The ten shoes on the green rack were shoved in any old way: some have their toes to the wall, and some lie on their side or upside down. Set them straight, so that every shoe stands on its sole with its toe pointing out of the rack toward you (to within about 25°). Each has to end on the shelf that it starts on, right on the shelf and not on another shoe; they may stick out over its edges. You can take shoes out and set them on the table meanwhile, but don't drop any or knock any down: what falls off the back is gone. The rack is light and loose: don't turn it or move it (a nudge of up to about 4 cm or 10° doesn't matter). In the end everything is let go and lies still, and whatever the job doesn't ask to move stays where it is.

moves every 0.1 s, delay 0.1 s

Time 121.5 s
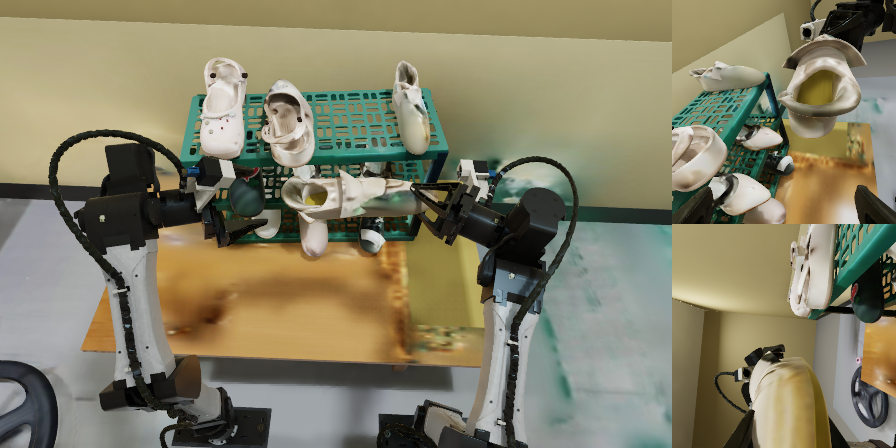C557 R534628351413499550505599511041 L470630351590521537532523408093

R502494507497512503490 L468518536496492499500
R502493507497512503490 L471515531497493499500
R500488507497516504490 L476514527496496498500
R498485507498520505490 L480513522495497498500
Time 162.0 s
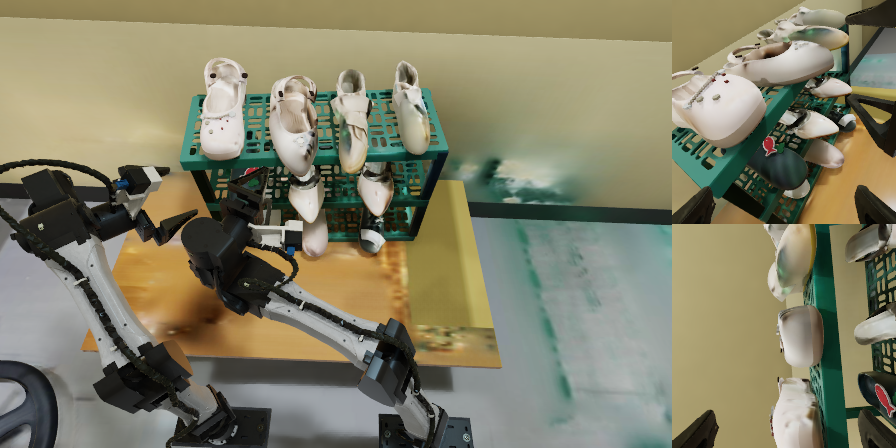C557 R472640364541499591494600504093 L433641360571522567559534427093

R496513500494499487500
R496513500494499487500
R497513500494500487500
R497513500494500487500
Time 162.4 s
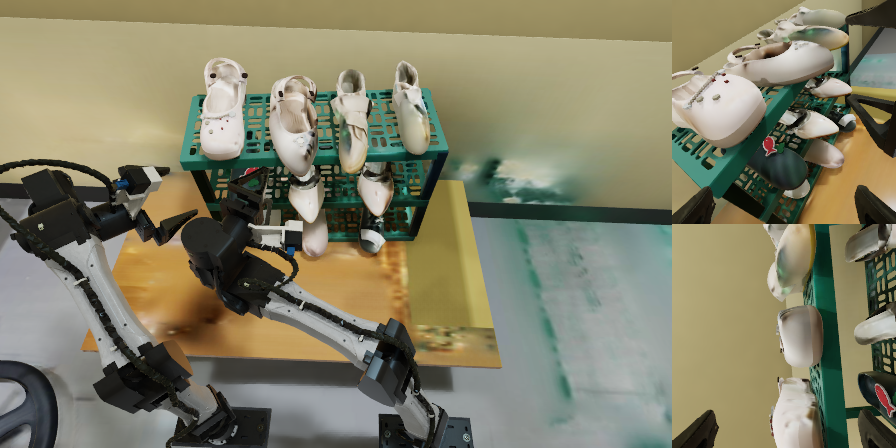C557 R472640364541499591494600504093 L433641360571522567559534427093

R497513500494499487500
R496512500494499487500
R496512500494499487500
R497512500495500487500
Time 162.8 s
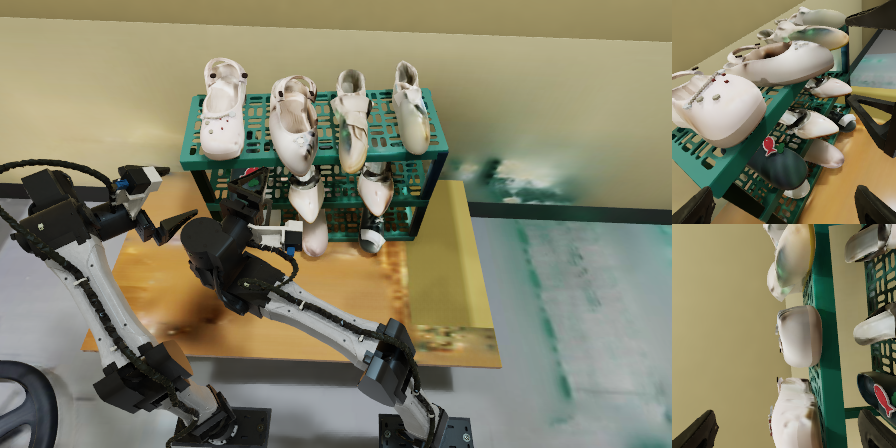C557 R472640364541499591494600504093 L433641360571522567559534427093

R497512500495499488500
R496513500494499487500
R496514500494499486500
R496515500494500486500
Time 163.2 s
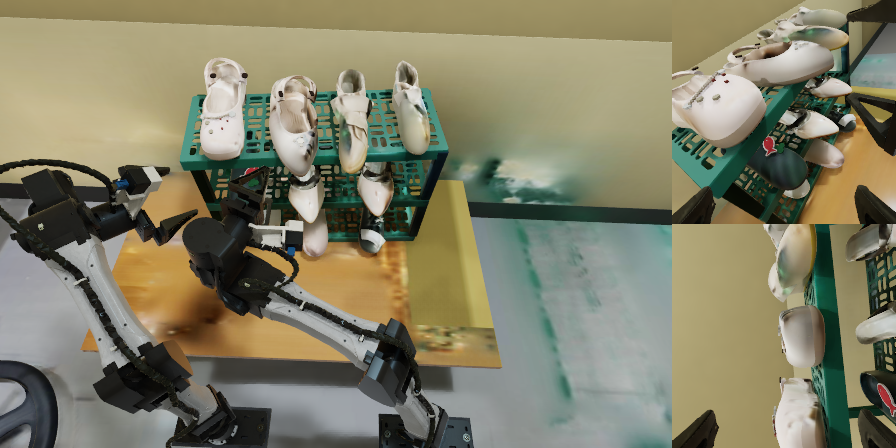C557 R472639364541499591493600505093 L433641360571522567559534427093

R496515500494500486500
R496515500493500485500
R495516501493499485500
R495516501493499484500
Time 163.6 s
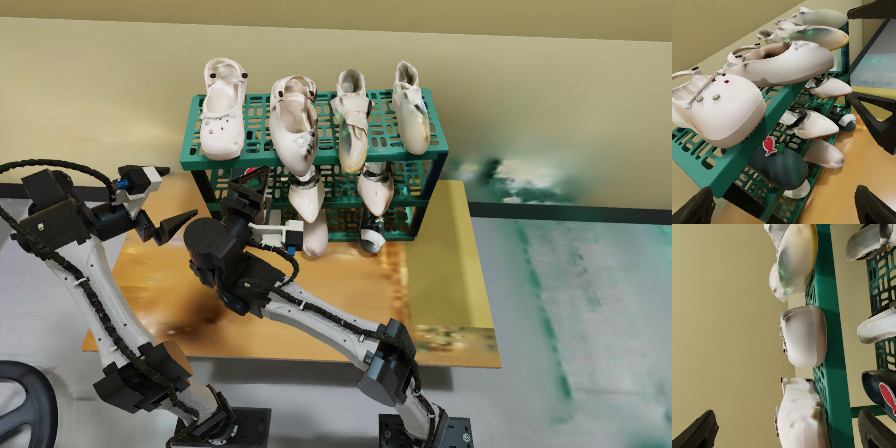C557 R472639364541499591492600505093 L433641360571522567559534427093

R495516500493499485500
R496515500494500486500
R496515500494500486500
R496515500494500486500
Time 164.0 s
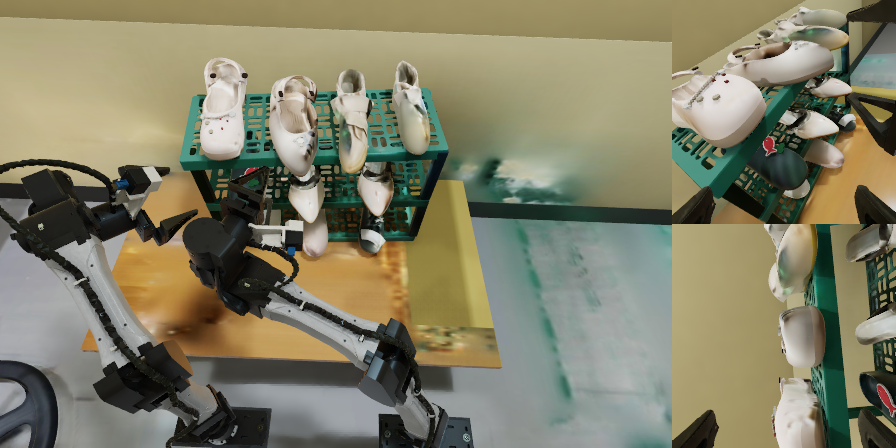C557 R472639364541499591493600505093 L433641360571522567559534427093

R495516501493499486500
R495517501493499485500
R495517501493499485500
R496515500494500486500
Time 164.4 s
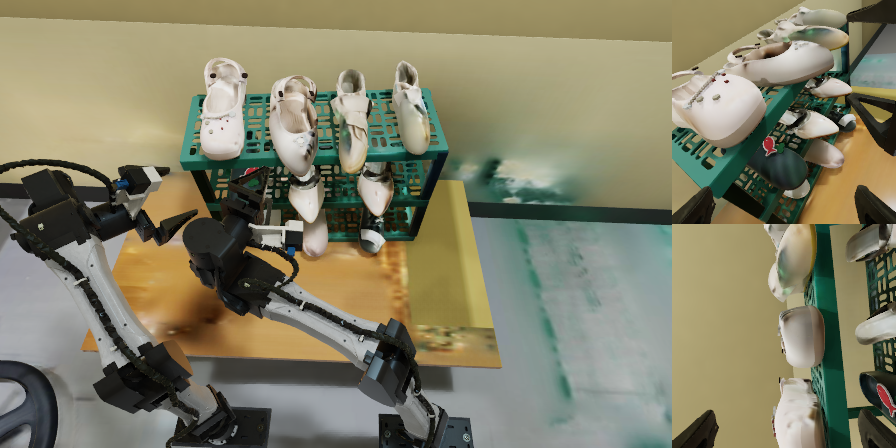C557 R472639364541499591493600504093 L433641360571522567559534427093

R496514500494500487500
R496513500494500487500
R495514501494499486500
R495514501494499486500
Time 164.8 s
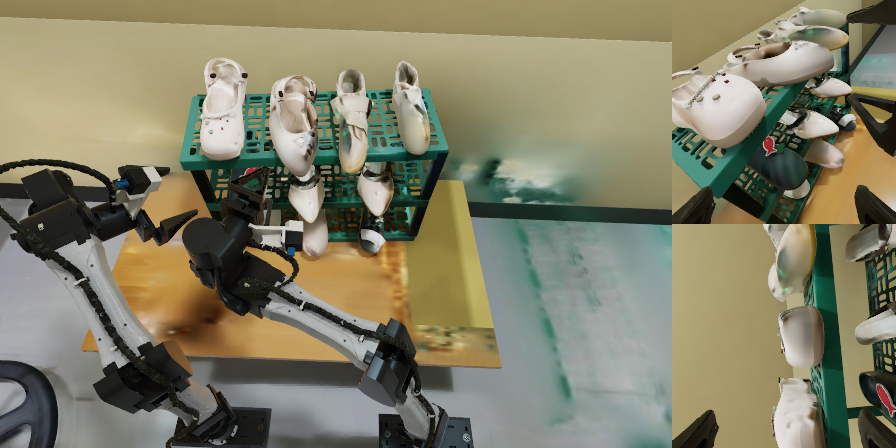C557 R472640364541499591493600504093 L433641360571522567559534427093

R495514500494499486500
R496514500494499486500
R496515500493500485500
R496516500493500485500
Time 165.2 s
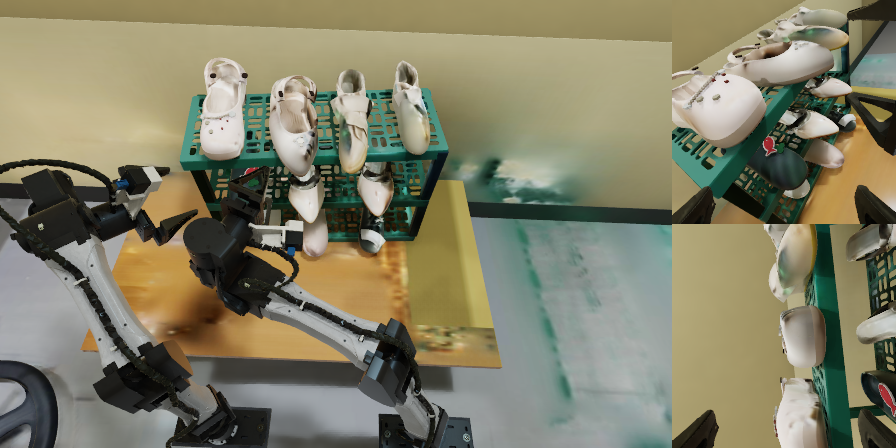C557 R472639364541499591492600505093 L433641360571522567559534427093

R496516500493500485500
R495515500493499485500
R495515501494499486500
R495514500494499487500
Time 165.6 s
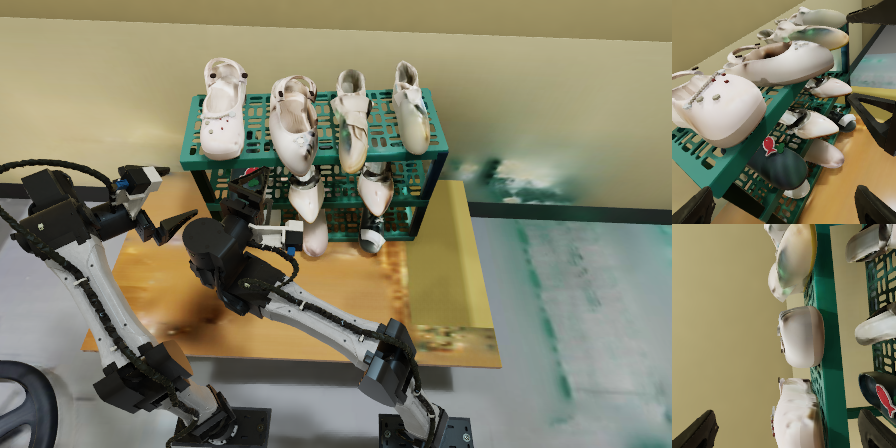C557 R472640364541499591494600504093 L433641360571522567559534427093

R496514500494499487500
R496514500494500487500
R496514500494500487500
R496513500494499487500
R495513500494499487500
R495513500494499487500
R496513500494499487500
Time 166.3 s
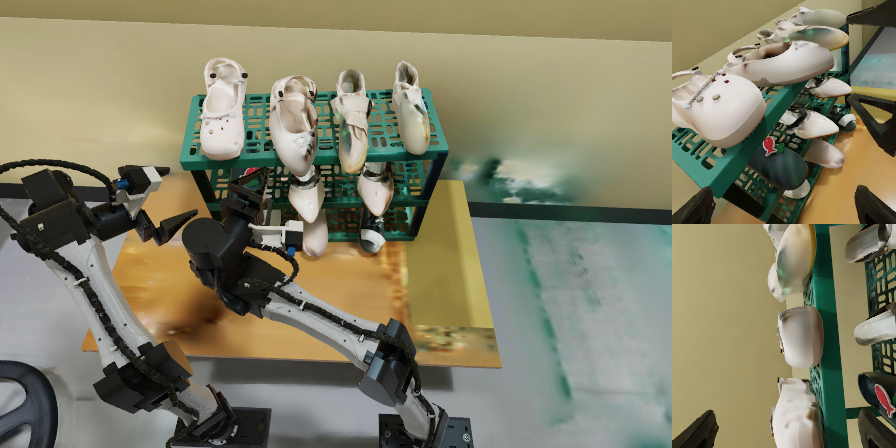C557 R472640364541499591494600504093 L433641360571522567559534427093

R496513500494499487500
R496513500494499487500
R496513500494500487500
R496512500494500487500
